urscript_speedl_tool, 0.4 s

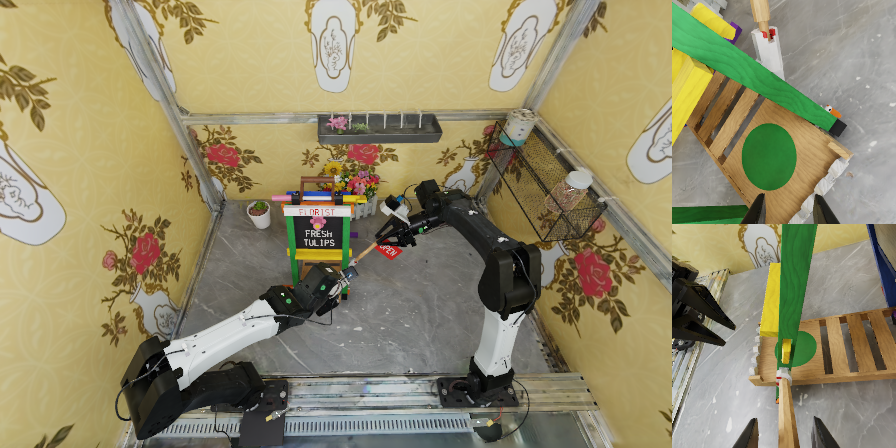R 122 651 499, -89 43 -13, -1 27 96, 31. L -32 719 383, 27 72 65, 53 45 -72, 29. Camera 889, -1 76 65, 100 1 0

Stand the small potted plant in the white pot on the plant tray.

speedl(in_tool([0.000, -0.001, -0.108, 0.00, 0.00, 0.00]), a=5) # right
rq_move(169) # right
speedl(in_tool([-0.164, -0.097, -0.042, 0.05, 0.03, -0.41]), a=5) # left
rq_move(138) # left
